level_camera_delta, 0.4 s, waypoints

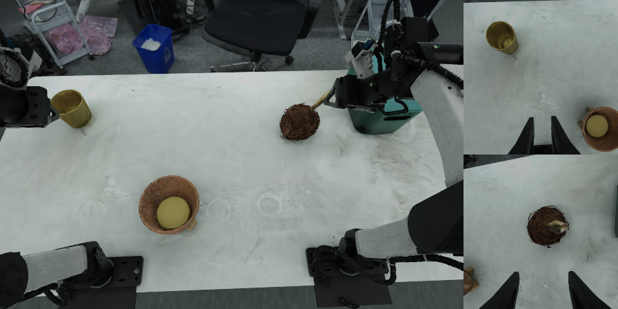R 264 511 415, -31 87 39, 95 29 10, 56. L -366 433 317, 1 89 45, 100 -2 1, 19. Camera 728, 1 89 47, 100 -1 0

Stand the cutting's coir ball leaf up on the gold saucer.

R507502518511498506499 L500500500500500500501
